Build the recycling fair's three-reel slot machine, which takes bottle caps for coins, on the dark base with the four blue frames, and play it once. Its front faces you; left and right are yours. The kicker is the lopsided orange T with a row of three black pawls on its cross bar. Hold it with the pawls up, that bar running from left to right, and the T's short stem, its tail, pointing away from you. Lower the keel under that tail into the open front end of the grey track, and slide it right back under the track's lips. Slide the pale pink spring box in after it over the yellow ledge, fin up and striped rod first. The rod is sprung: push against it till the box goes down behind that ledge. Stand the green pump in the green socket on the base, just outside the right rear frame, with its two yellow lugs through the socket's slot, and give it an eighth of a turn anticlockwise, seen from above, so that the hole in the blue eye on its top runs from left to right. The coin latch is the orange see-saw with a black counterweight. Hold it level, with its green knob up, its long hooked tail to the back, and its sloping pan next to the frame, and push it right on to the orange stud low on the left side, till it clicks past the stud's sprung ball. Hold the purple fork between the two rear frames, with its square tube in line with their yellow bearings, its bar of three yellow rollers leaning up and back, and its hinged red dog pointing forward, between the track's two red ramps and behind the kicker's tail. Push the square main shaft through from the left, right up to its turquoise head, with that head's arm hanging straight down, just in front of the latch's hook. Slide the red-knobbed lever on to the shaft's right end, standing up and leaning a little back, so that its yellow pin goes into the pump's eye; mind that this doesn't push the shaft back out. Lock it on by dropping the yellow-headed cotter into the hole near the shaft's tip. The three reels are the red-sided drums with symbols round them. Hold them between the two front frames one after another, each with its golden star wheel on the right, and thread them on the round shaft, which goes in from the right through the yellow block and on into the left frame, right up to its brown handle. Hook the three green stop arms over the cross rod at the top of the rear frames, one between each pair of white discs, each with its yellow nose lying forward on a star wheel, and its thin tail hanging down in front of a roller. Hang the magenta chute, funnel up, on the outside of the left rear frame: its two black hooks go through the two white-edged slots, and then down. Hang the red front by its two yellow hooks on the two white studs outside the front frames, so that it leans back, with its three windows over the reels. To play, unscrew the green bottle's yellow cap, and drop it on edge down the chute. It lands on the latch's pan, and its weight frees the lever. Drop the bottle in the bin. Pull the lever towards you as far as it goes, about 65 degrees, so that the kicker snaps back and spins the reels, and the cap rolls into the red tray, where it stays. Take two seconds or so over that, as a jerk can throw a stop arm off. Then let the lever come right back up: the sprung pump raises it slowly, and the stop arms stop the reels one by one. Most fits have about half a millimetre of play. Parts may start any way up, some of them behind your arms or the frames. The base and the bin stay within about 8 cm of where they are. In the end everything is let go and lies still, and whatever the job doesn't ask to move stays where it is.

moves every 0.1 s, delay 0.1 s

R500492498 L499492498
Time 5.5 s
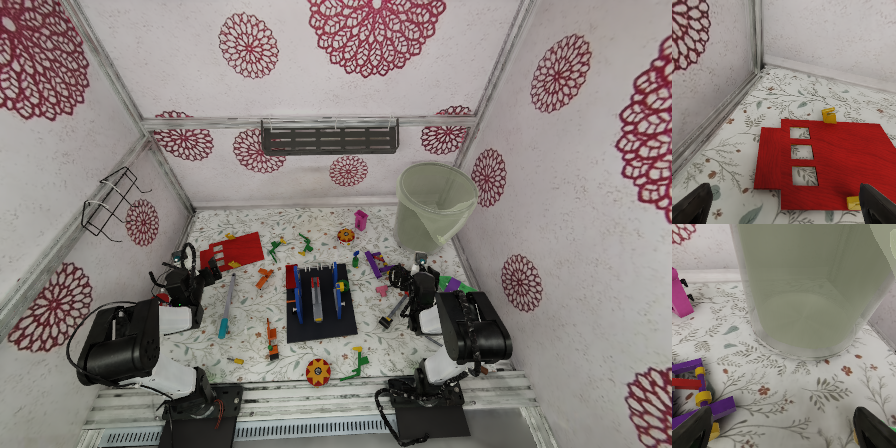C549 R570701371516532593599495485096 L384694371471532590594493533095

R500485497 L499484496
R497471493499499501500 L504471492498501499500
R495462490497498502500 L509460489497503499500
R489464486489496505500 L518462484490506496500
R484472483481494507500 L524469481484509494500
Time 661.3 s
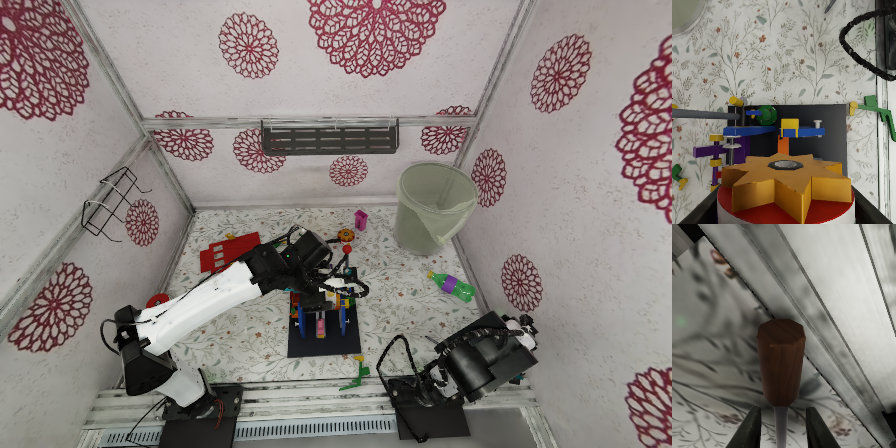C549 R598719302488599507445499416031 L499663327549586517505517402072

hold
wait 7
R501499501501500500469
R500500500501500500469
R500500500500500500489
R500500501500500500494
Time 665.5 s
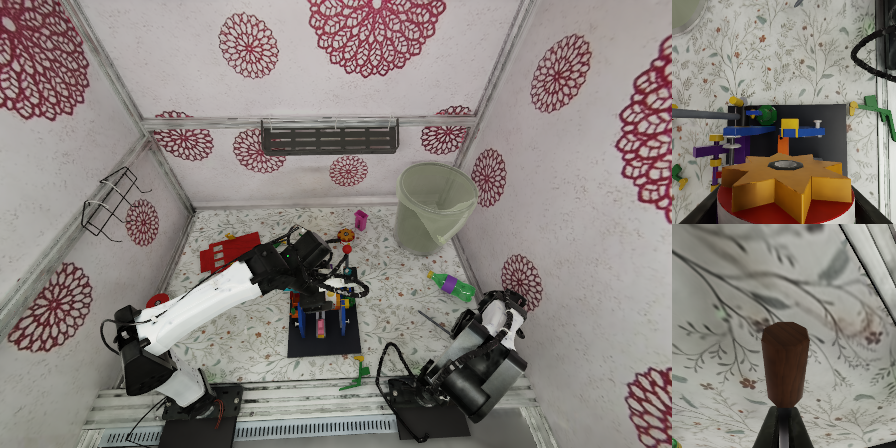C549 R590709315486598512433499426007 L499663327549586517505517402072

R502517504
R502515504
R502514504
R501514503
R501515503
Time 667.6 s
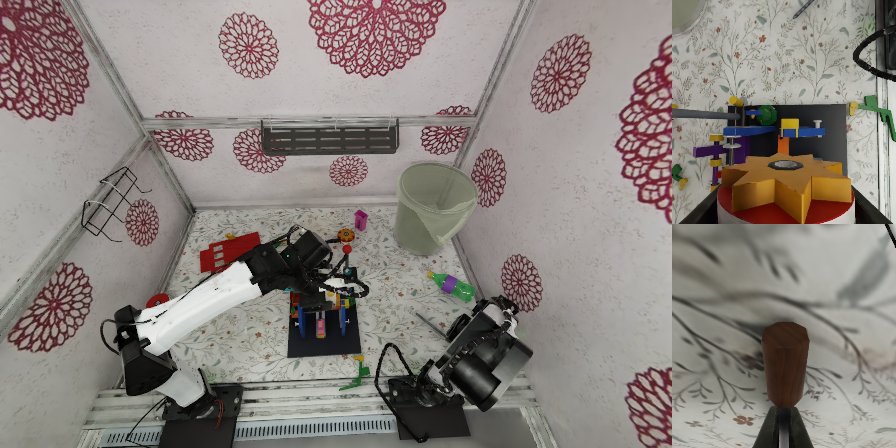C549 R590718316486598513431500427007 L499663327549586517505517402072

R501504501
R502504500
R501504500
R500500500
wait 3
R501500500500500500516
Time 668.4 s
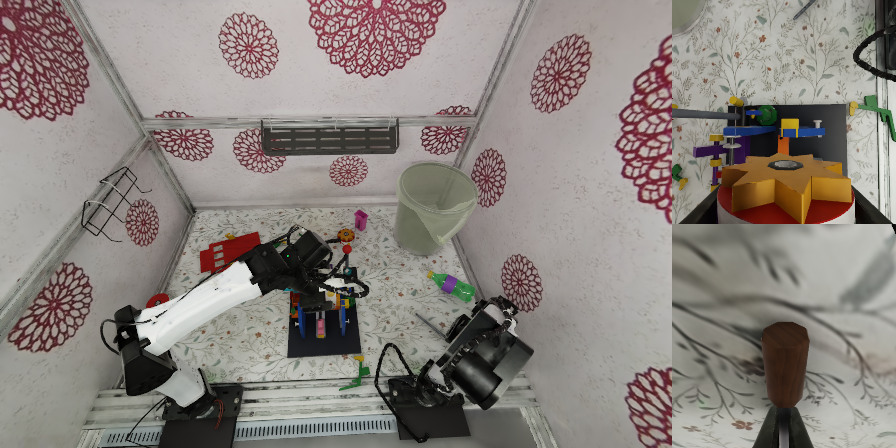C549 R590718316486598513431500427007 L499663327549586517505517402072

R501500500500500500516
R501500500500500500513
hold
hold
hold
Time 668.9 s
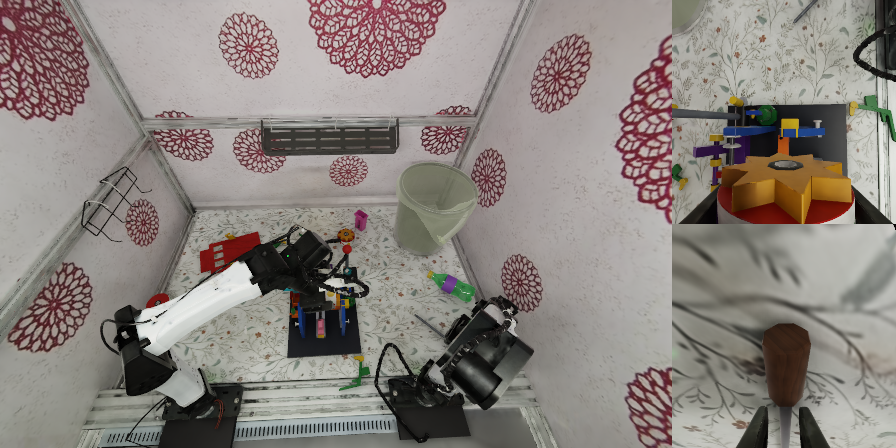C549 R590718316486598513431500427022 L499663327549586517505517402072

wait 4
R501496500
R501493499
R502483498
R504473497
R505465498501498499500
R502463497501495499500
R493475499500487500500
R487485502500480500500
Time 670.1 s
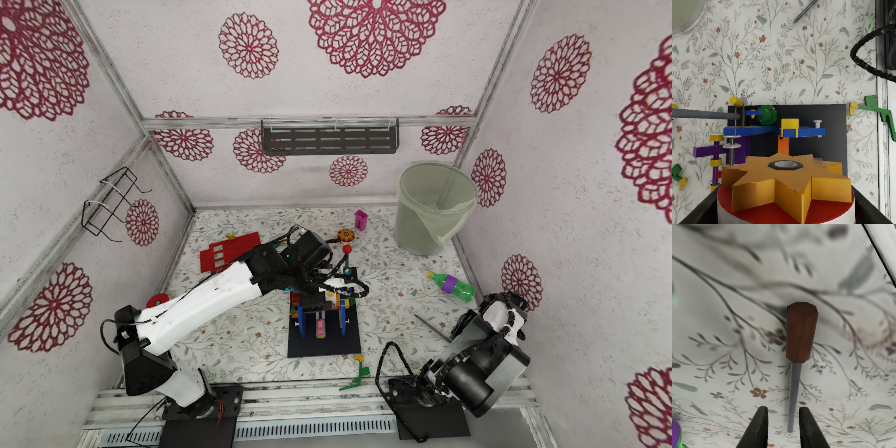C549 R593709317488598515433503426022 L499663327549586517505517402072

R485493506500475500507
R487495508501473499507
R492495509502473498507
R494495509502473497500
R494495508503472497506
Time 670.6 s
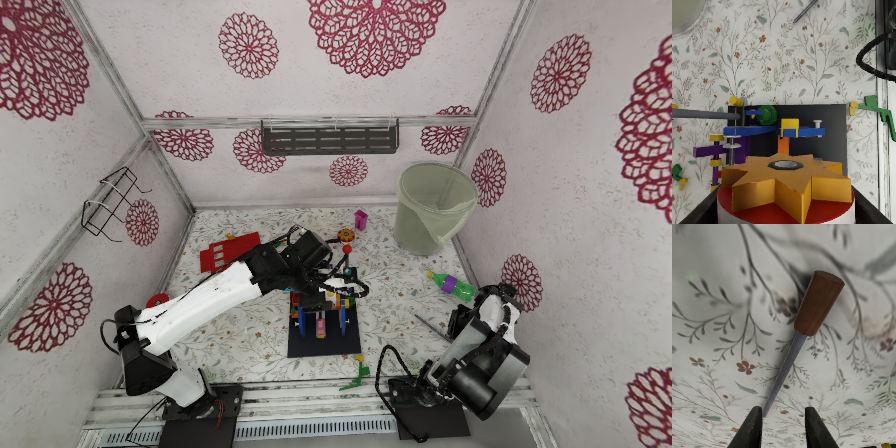C549 R588708319484598511458503410030 L499663327549586517505517402072

R495495508503472497500
R497496506503472497506
R498496506502471497500
R498496505502471496500
R499496504502471496500
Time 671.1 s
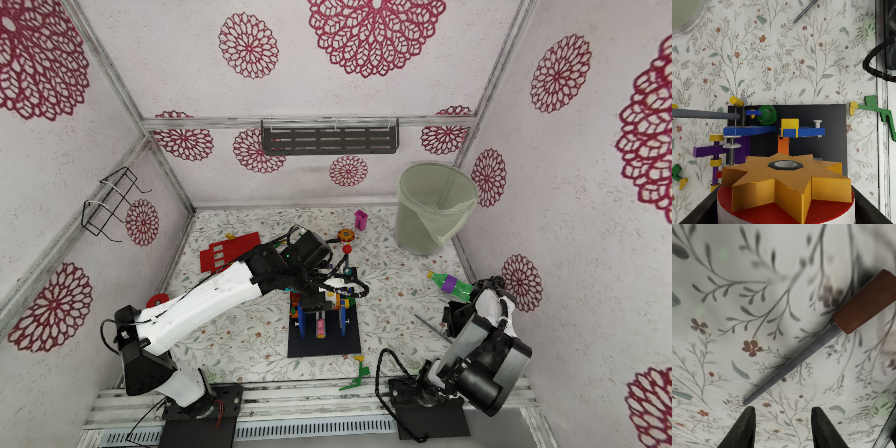C549 R585708321482598509490507401038 L499663327549586517505517402072

R500496502503471496500
R501496501502471496500
R502496501502470496500
R502496501502470496500
R503496500502470496500
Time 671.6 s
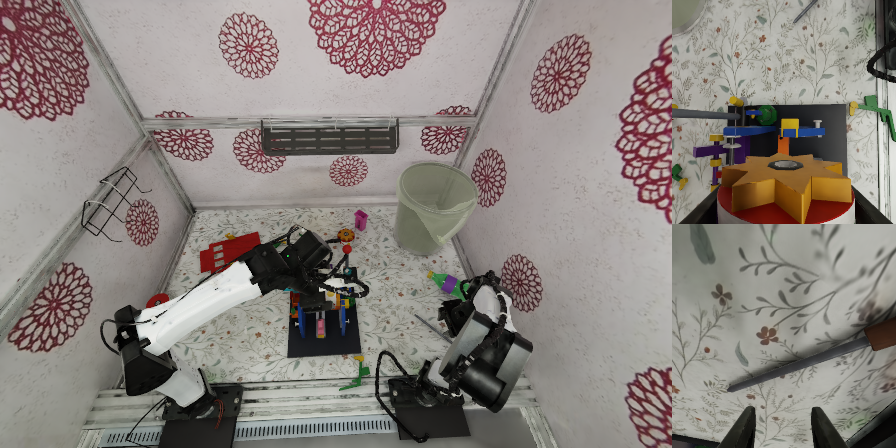C549 R584708322482598507527512405038 L499663327549586517505517402072

R503496499502470496500
R504496498502470496500
R504496498502470495500
R504496498502469495500
R504496498502469496500
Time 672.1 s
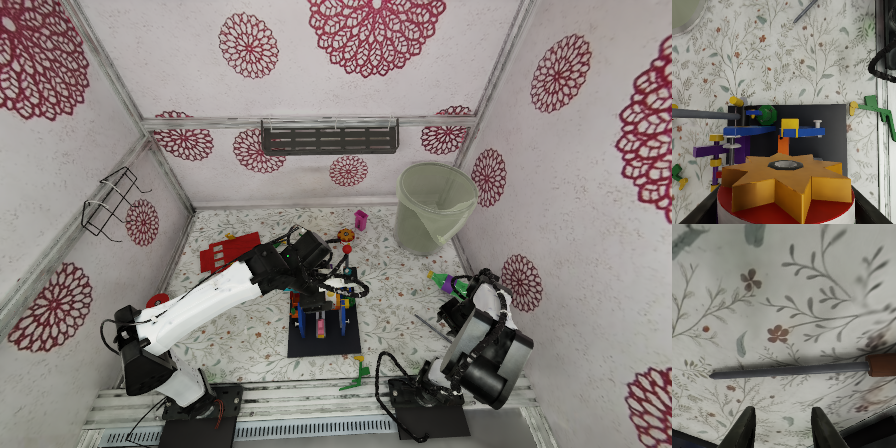C549 R585708321483598505556513418038 L499663327549586517505517402072

R505496498502469496500
R505496498502470496500
R506496497502470496500
R506496496502470496500
R507496496502470496500
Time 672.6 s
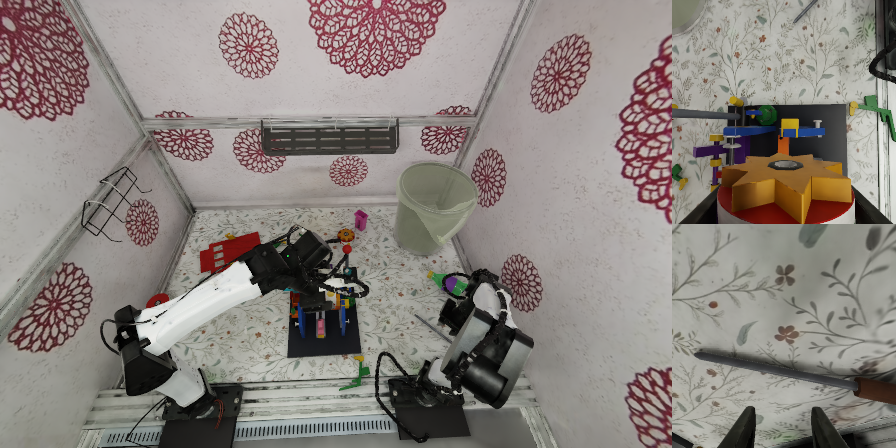C549 R586708320485599503581514443038 L499663327549586517505517402072

R507496496502470496500
R507496495502470496500
R508496494502470496500
R508496493502471496500
R508496493502470495500
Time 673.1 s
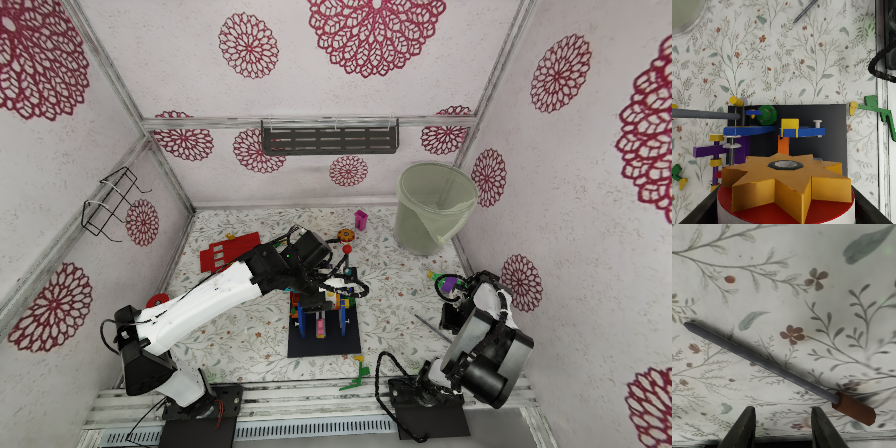C549 R588708319487599501596513475038 L499663327549586517505517402072

R509496492502470495500
R509496491502470495500
R510497489502471496500
R509497488502470496500
R510498486502470496500
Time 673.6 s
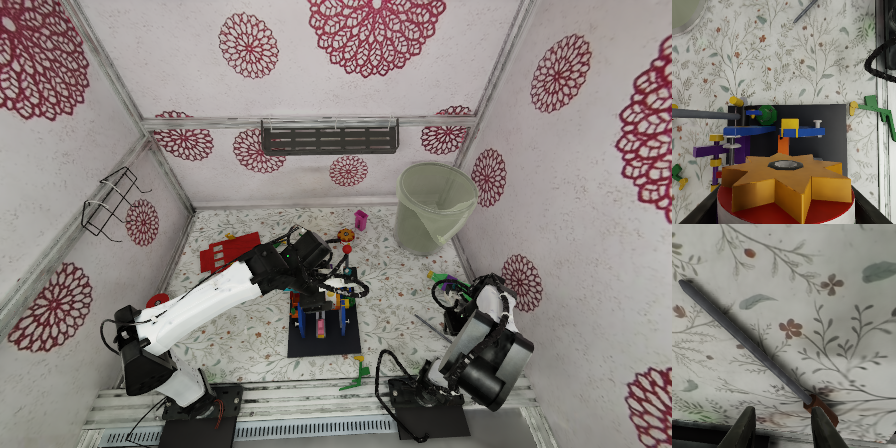C549 R592708316491600501599509512038 L499663327549586517505517402072

R509499485501469496500
R510499484501469496500
R511500484501469496500
R512499484502470496500
R511500485501472496500
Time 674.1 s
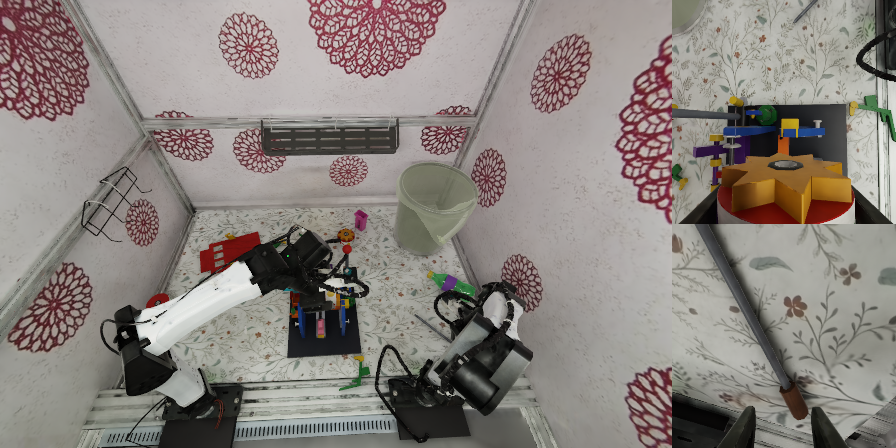C549 R596708312493600502589505545038 L499663327549586517505517402072

R509499487501476497500
R507500489500480497500
R506500489500483498500
R505500490500485498500
R505499489500486498500
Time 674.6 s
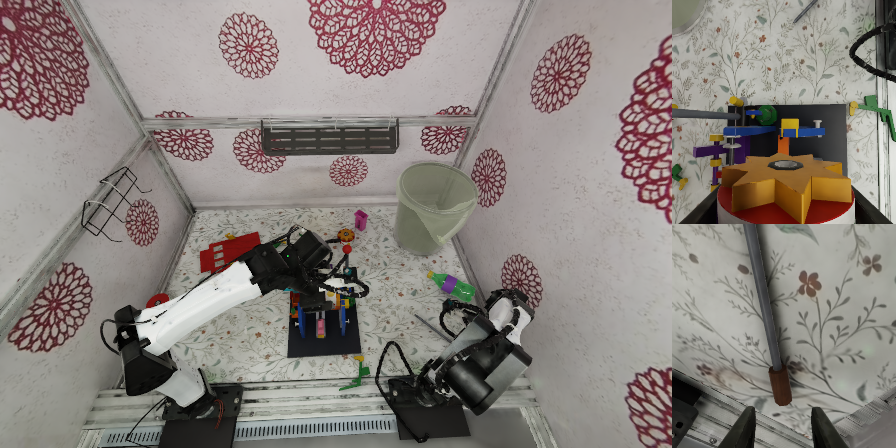C549 R600708309494600503578503563038 L499663327549586517505517402072

R505499490500486498500
R503499492500490498500
R501500494499493498500
R499500495499496499500
R499500495
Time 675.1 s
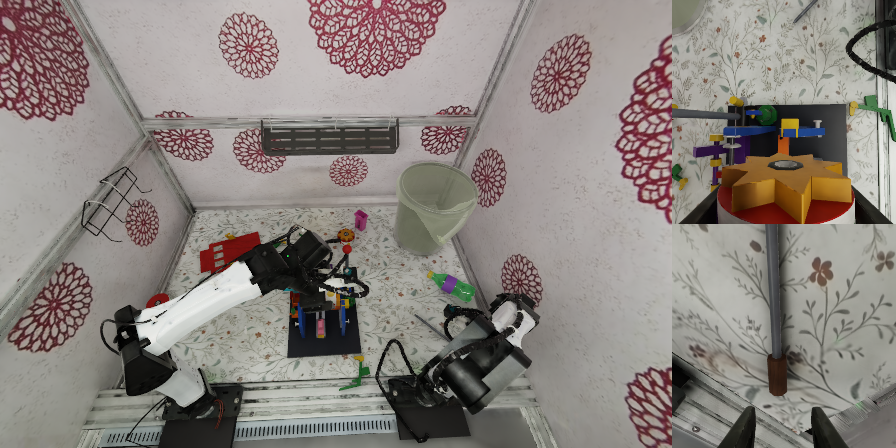C549 R602708307495600504570501572038 L499663327549586517505517402072

R499500496
R499500496
R499499496
R499499497
R499500498
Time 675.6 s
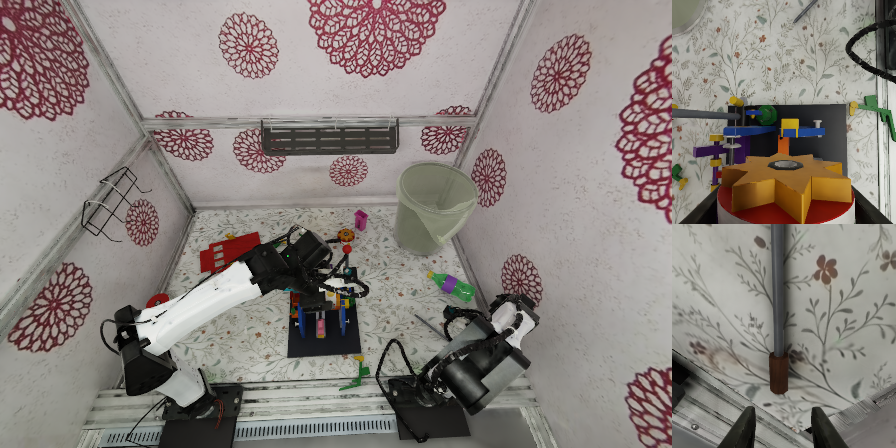C549 R602707307496600503569500573038 L499663327549586517505517402072

R498500498
R498500498
R498500499
R498500499
hold
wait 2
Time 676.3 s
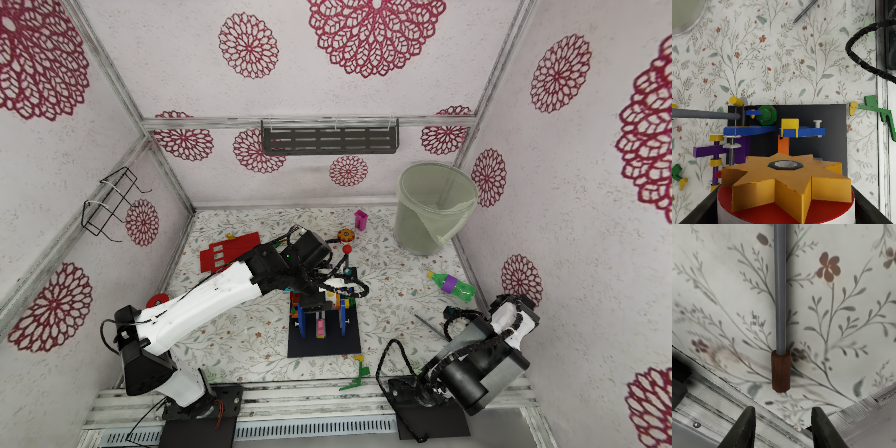C549 R602707306496600503569501573038 L499663327549586517505517402072

hold
hold
R499505501500500499500
R499510502499499499500
R500517502499500498500
R503518505499500496500
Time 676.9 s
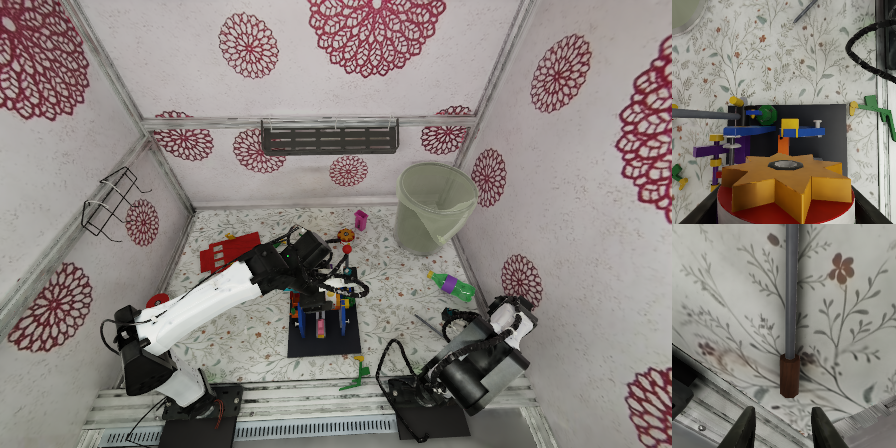C549 R600709305495600501568503573038 L499663327549586517505517402072

R505519506499501496500
R507513506500501496500
R508510506501501496500
R507509506502501496500
R506510505501501497500
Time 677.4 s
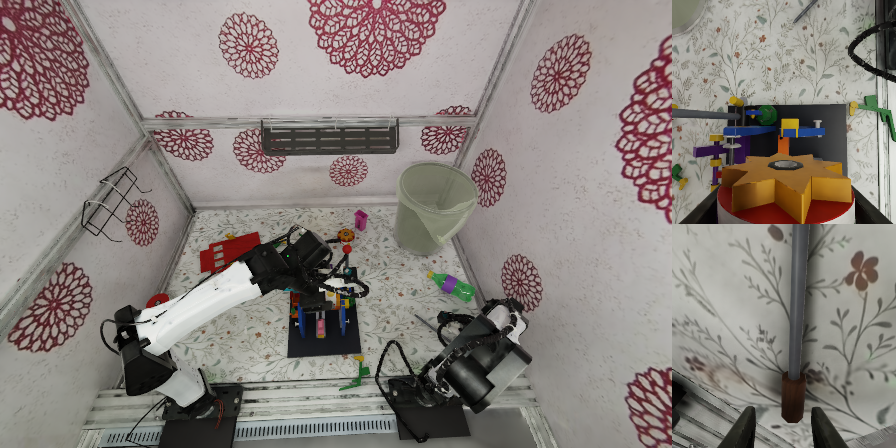C549 R600715305497600499568503573038 L499663327549586517505517402072

R505511505
R505511505
R505511505
R505508505
R505505506
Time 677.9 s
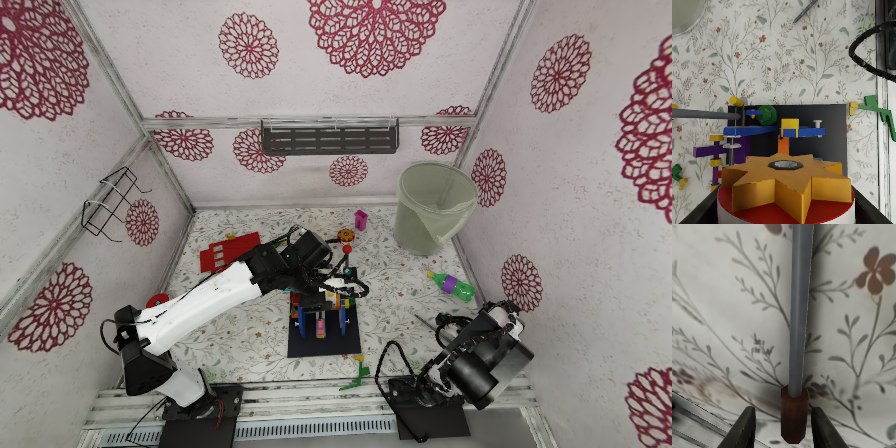C549 R600718305497600499568503573038 L499663327549586517505517402072

R505503506
R504503505
R504503504
R503503503
R503502503
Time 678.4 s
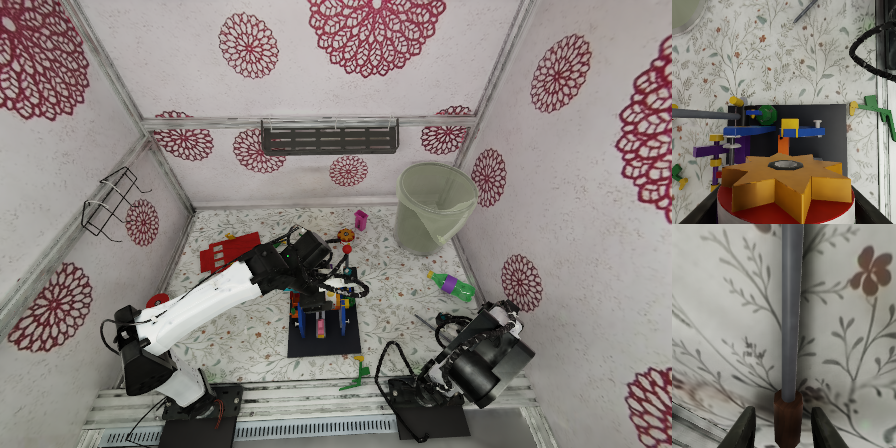C549 R600719306498600500568502573038 L499663327549586517505517402072

R502501502
hold
hold
hold
hold
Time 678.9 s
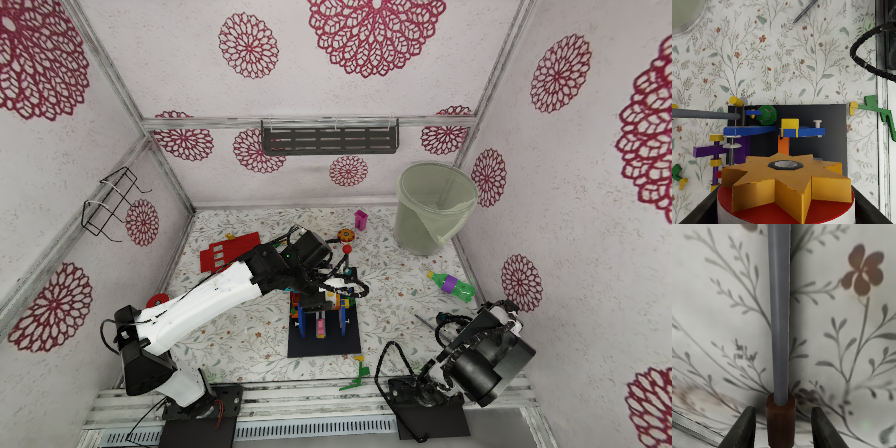C549 R601719307499600500569501573038 L499663327549586517505517402072

R500500500500500500462
R499500500500500500462
R500500500500500500484
R499500500500500500485
R500500500500500500485
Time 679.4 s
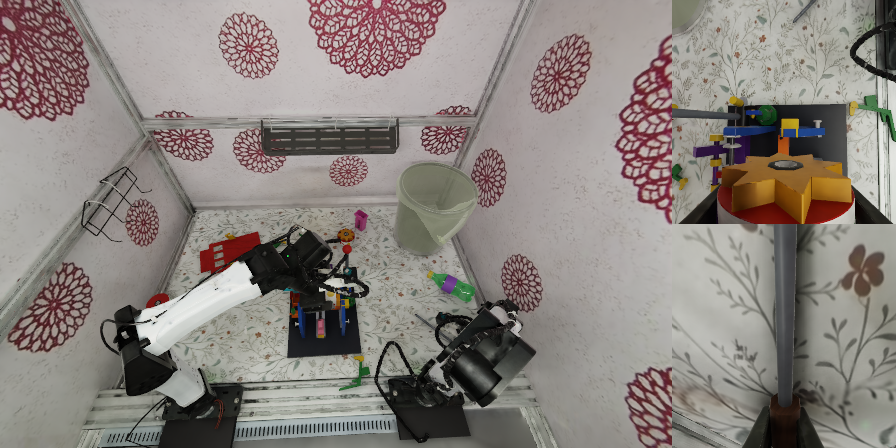C549 R601719307499600500569501573017 L499663327549586517505517402072

hold
R500498499
R500496499
R500487499
R500479499
R501467500
R502460501
R499469500
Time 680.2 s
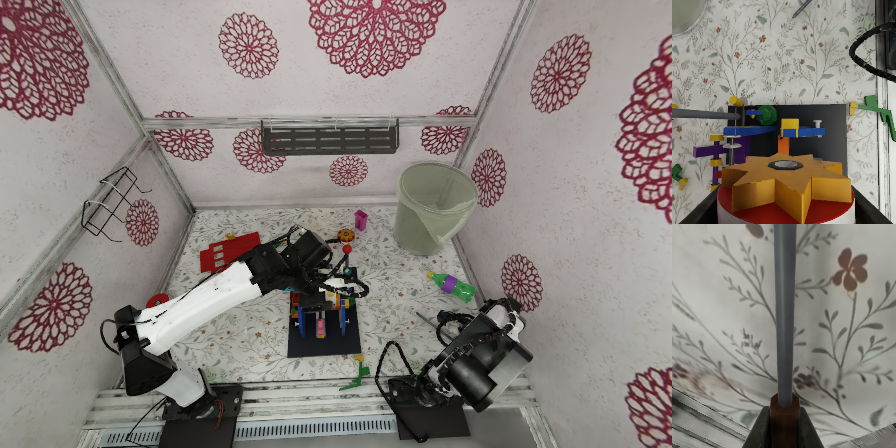C549 R601714307500600501569500573017 L499663327549586517505517402072

R496482497
R494492496499500503490
R497494498
R499494500
R500494501
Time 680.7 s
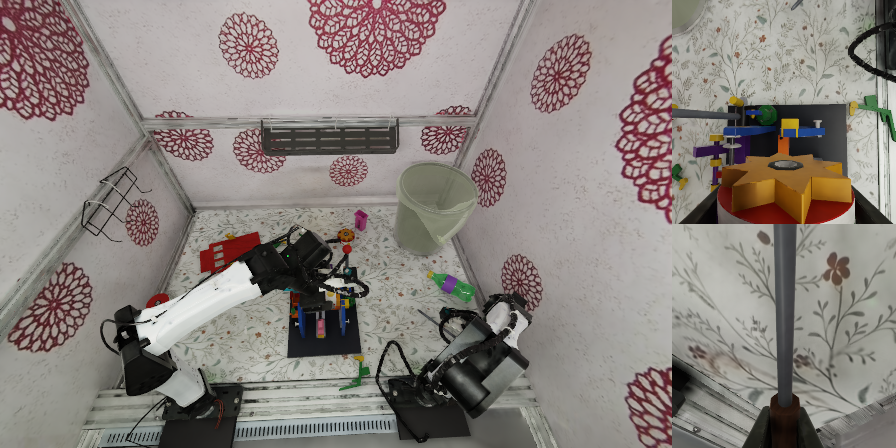C549 R601709306499600499569501573017 L499663327549586517505517402072

R501495501
R502495502
R501497502
hold
hold
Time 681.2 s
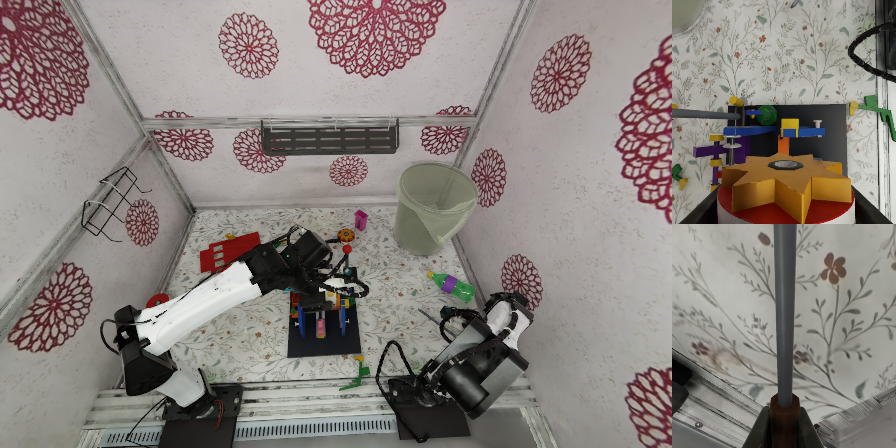C549 R601708306499600500569501573017 L499663327549586517505517402072

hold
hold
R495491504503497499490 L501500499
R491481507505494498490 L501500498500501501490
R485470511508491497490 L501500498
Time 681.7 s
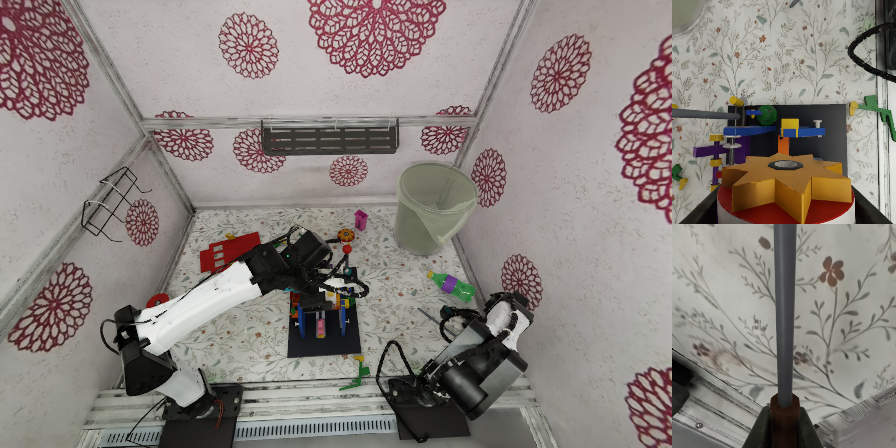C549 R600707307499600502568499573017 L499663327549586517505517402072

R480465514510488497490 L501500498
R478469512510489498490 L501499498
R474471513510488499490 L501500498
R472472515511486498490
R478479513509488499490
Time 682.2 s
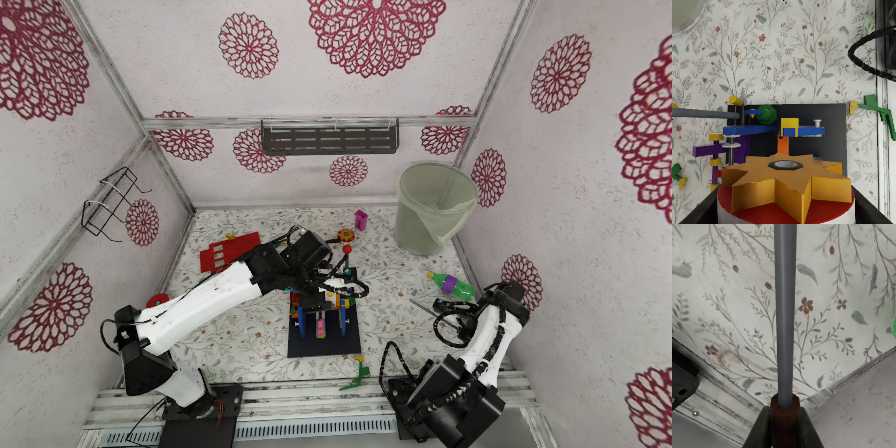C549 R592692313505598518554482582017 L499663327548586517505517401072

R477480515511488498490
R476481517512487497490
R472480523515484496490
R472479524517485496490
R473480526518486496490
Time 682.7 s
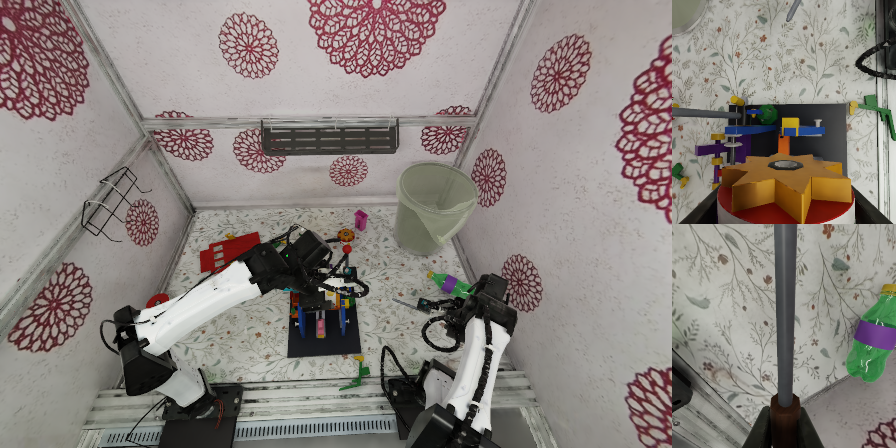C549 R582685317504594533536468588017 L499662327548586517505517402072

R474481528519487496490
R475485530519487495490
R475488531520488495490
R477496531520489495490
R481500531520491495490
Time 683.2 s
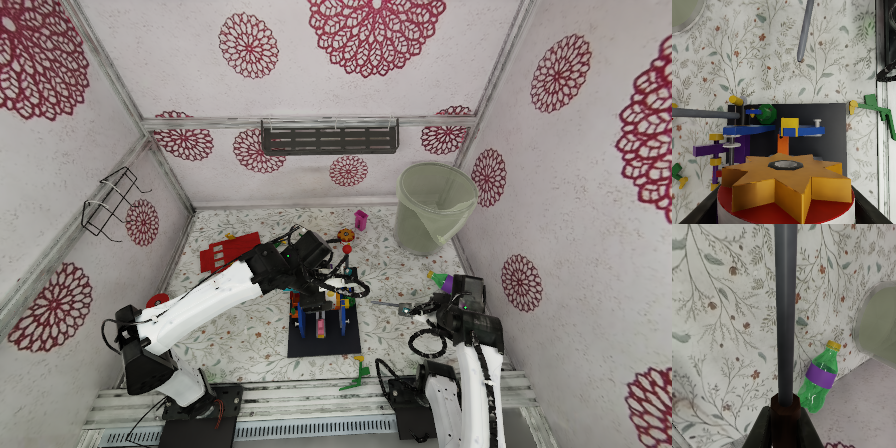C549 R568679323496585552511449585017 L499662327548586517505517401072

R491499527516496496490
R494498527516498496490
R495498527516499496490
R497498523514499497490
R498497522513500498490
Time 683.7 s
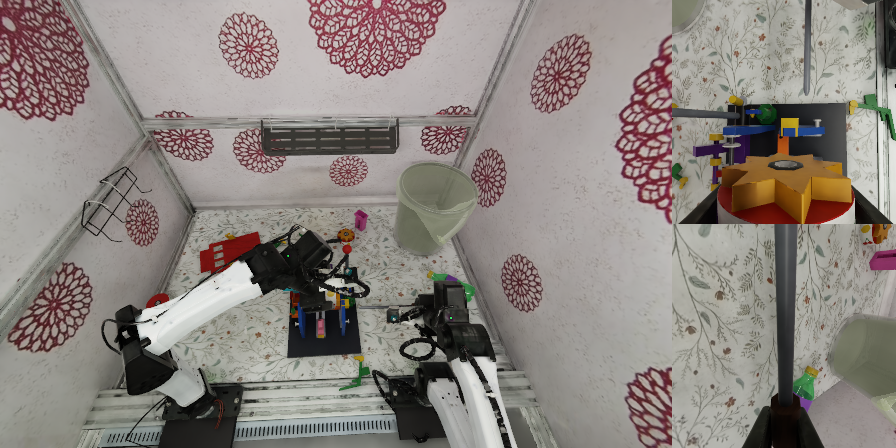C549 R561683327491579561498439579017 L499662327548586517504517401072

R499496522513501498490
R499496520512501498490
R498497517510502499490
R498496516509503500490
R497498515508504500490
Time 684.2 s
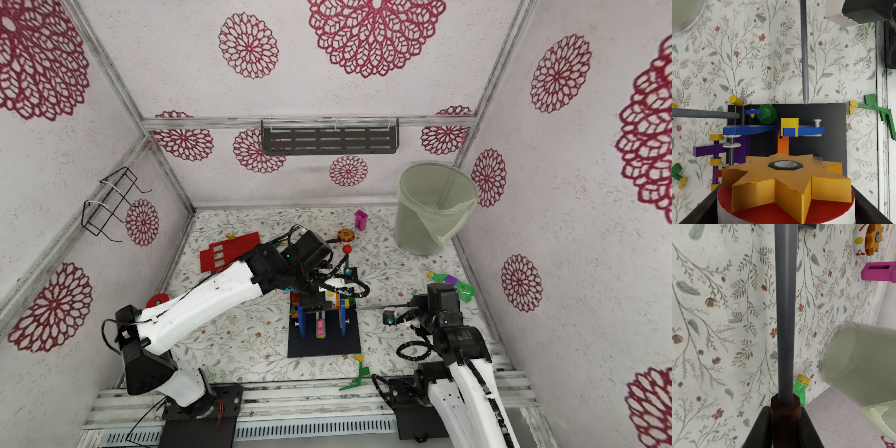C549 R559685330490575565493434575017 L499662327548586517504517401072

R497499514508504500490
R497499514508505500490
R500497514508505501490
R502494514508505501490
R503493514508505501490
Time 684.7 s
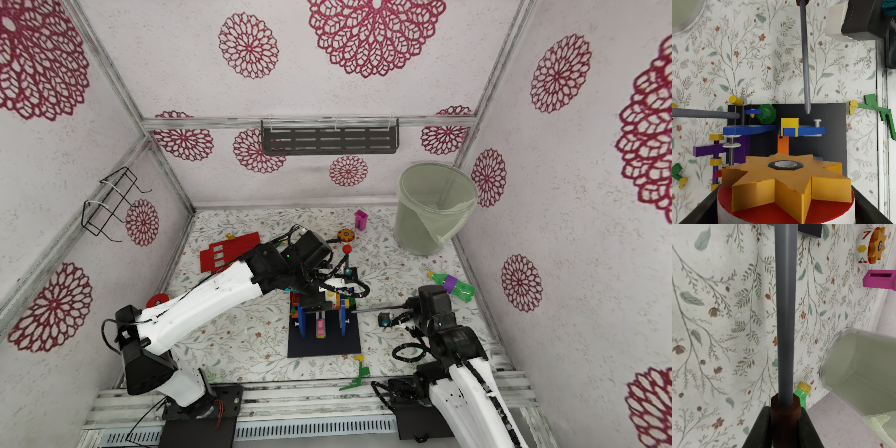C549 R557687330490576565492435575017 L499662327548586517504517401072

R502493514508505501490
R502493514508504501490
R503494513508504501490
R502493512507503501490
R501493510506502501490
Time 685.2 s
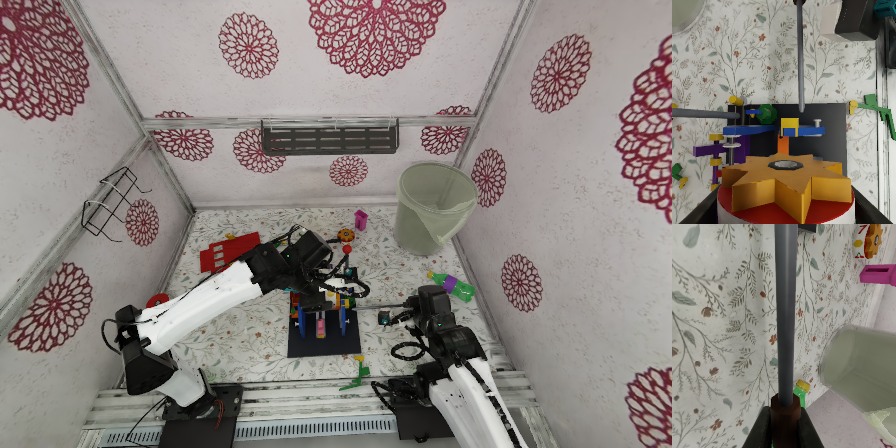C549 R557687331491574567494433574017 L499662327548586517504517401072

R500493508505501500490
R499496505
R500499502
hold
hold
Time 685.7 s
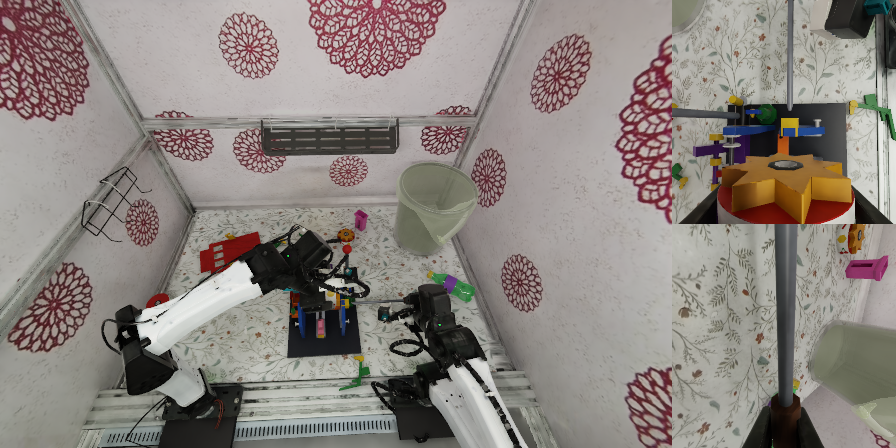C549 R557685333492570571496429570017 L499662327548586517504517401072

hold
L500503502
L499506503
L499509504
L500509503
L500512503
L499514504
L499516504
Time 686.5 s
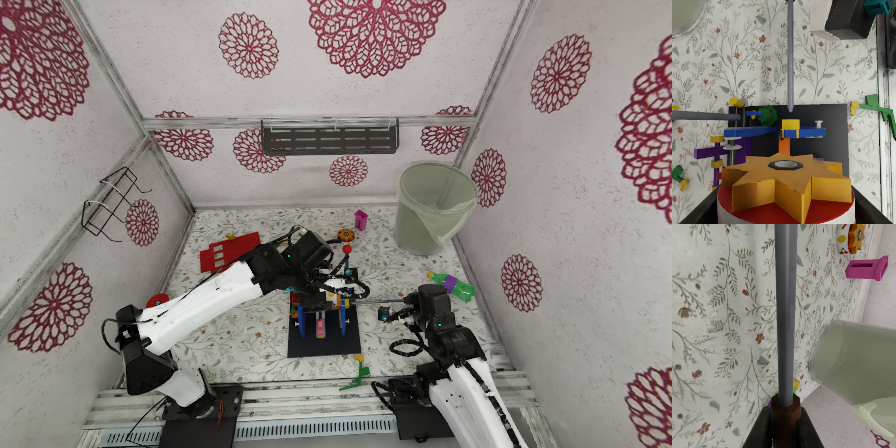C549 R557685333492570571496429570016 L499663327548586517504517402072

L499516505
L499512504
L499509504
L498508503
L498508503
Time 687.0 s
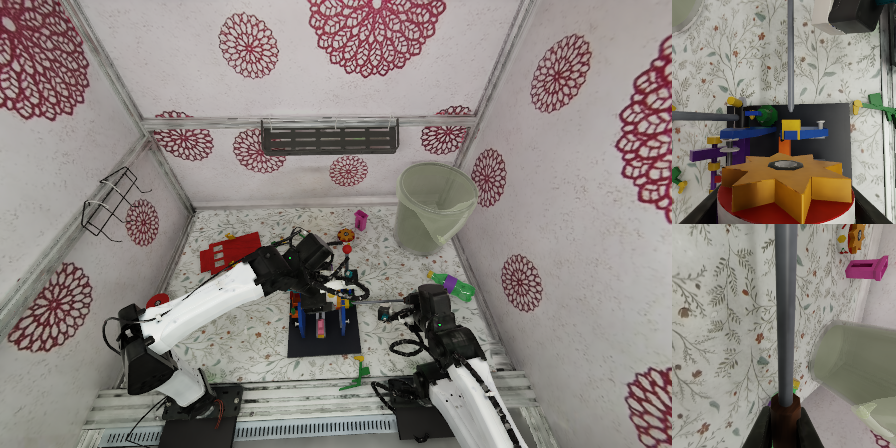C549 R557685333492570571496429570017 L499665328548586517503518402072

L498508502
L498508502
L498507501
L499503501
hold
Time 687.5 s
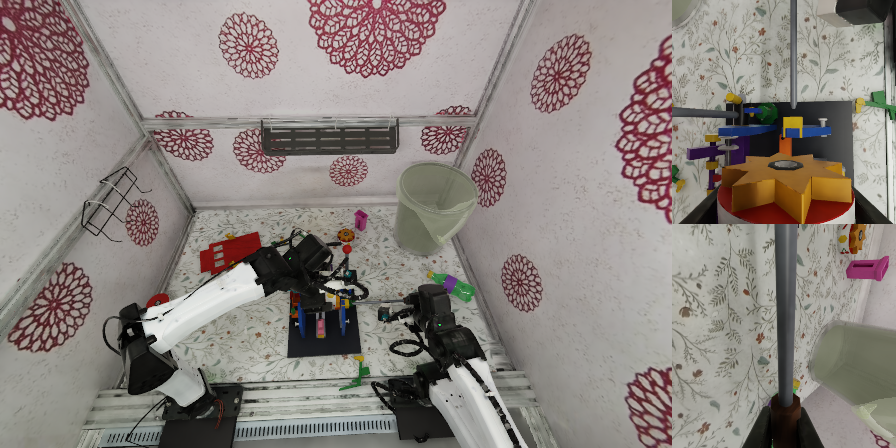C549 R557685333492570571496429570017 L499667329547586517504517402072

hold
hold
hold
hold
hold
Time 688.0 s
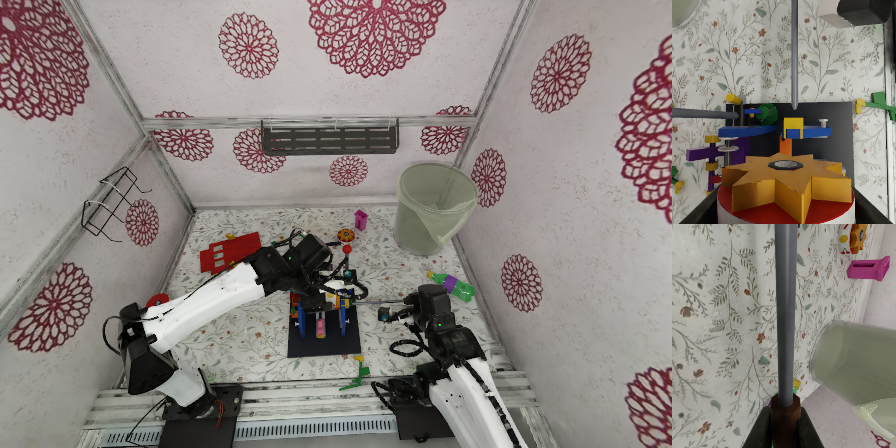C549 R557685333492570571496429570016 L499667329548586517504517402072

hold
L500503499
L501507498
L501513499
L502515499
L503515501
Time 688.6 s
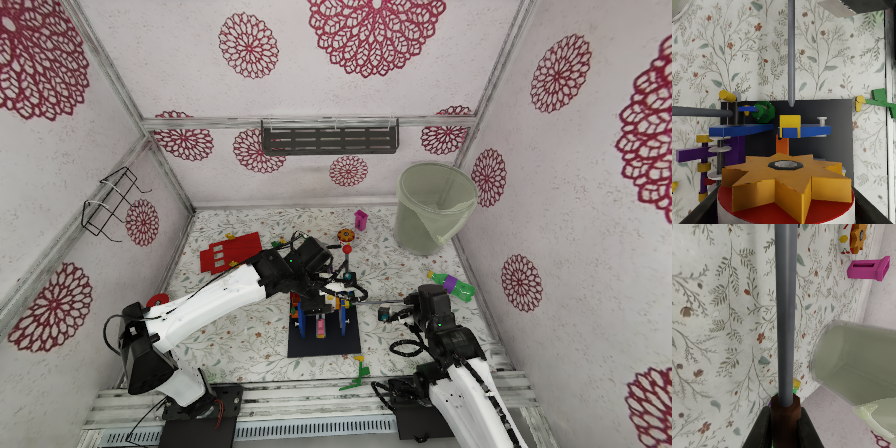C549 R557685333492570571496429570017 L498671328547587515504516401072

L503514503
L504513504502499497490
L504513504502499497490
L504512503502499497490
L504509504502499497490
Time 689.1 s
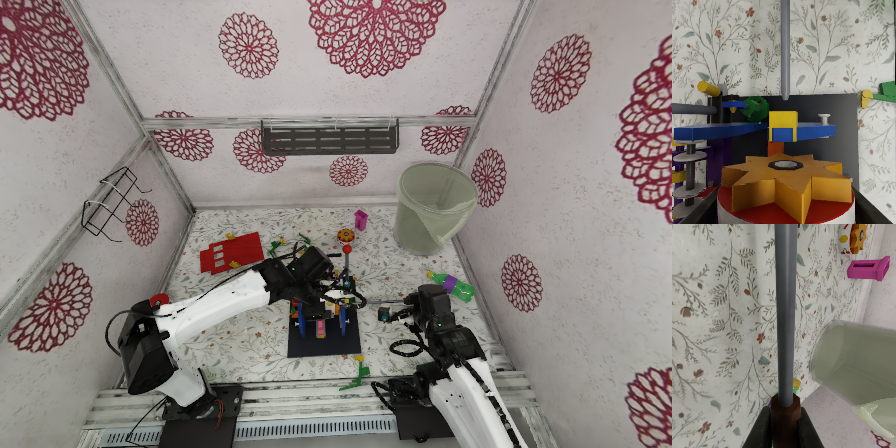C549 R557685333492570571496429570016 L498680328546588515503515401072

L504507504502499497490
L504506504502500497490
L504506504
L503506503
L503504503
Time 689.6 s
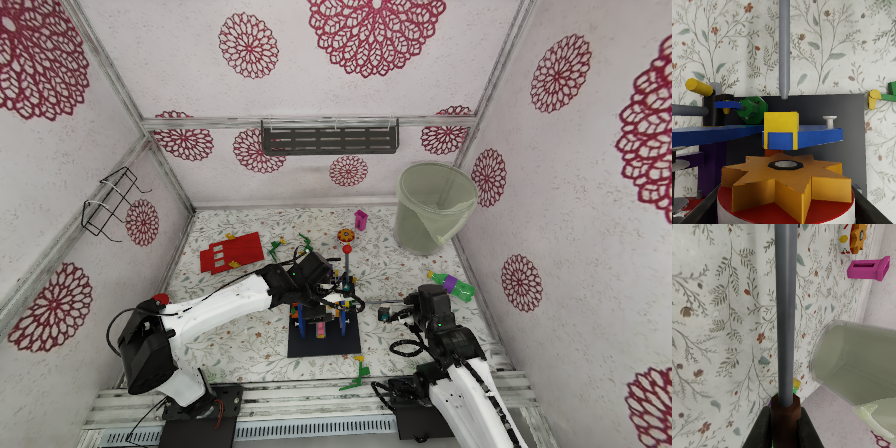C549 R557685333492570571496429570016 L499685329548586516504516401072

L503505502
L503505502
L505504501
L507503499
L506502499
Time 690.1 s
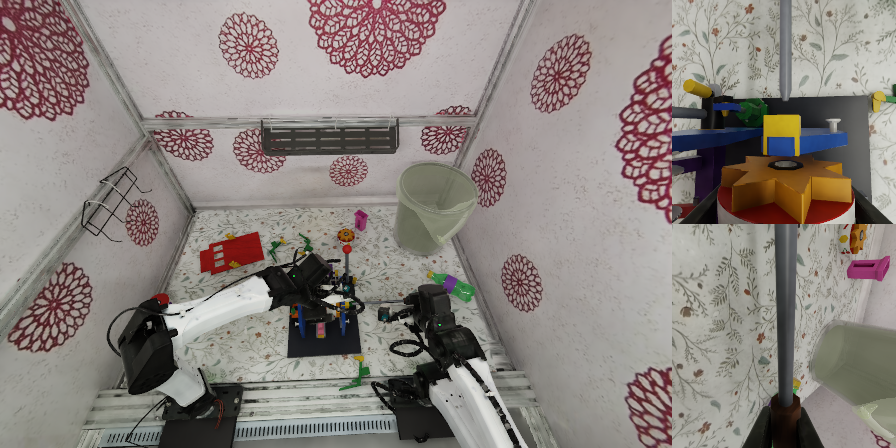C549 R557685333492570571496429570016 L499686329549586516504517401071

L505501499
L504500500
L504500500
L504500500
L504500500
L504499500
L503498500
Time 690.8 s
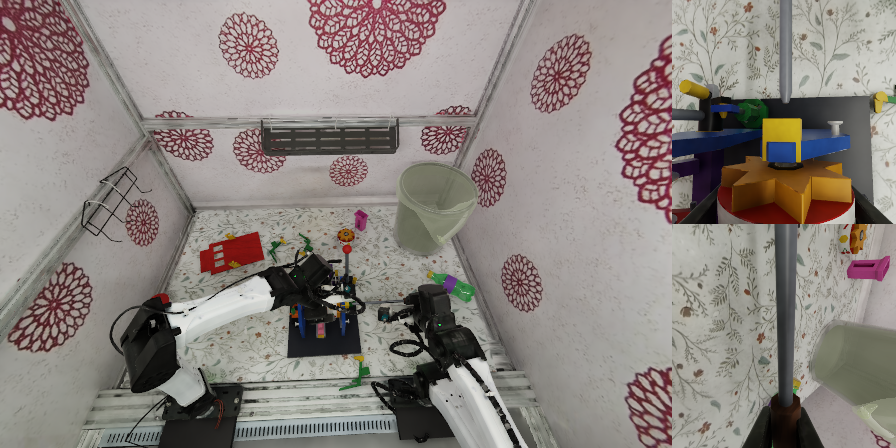C549 R557685333492570571496429570016 L500688329548586516504516401071

L502496501
L502496502
L501496502
L501496502
L501497502
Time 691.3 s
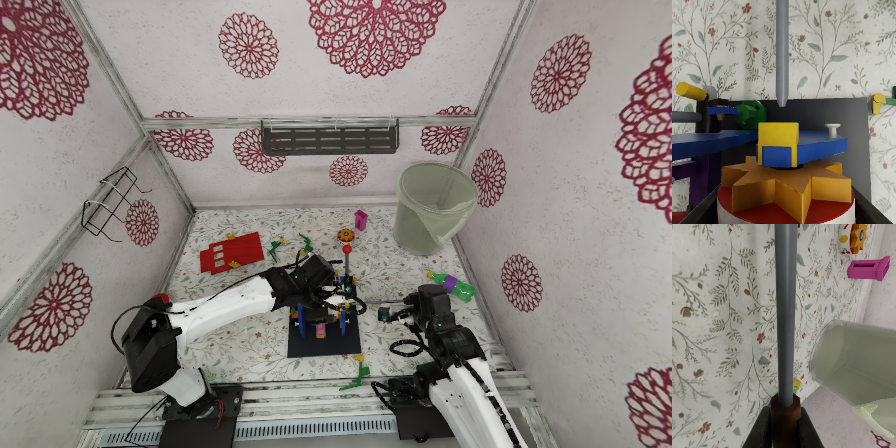C549 R557685333492570571496429570016 L500687329548586516504516401071

L500498502
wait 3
R498500500
R496500501500500501490
R495501501
R495501502
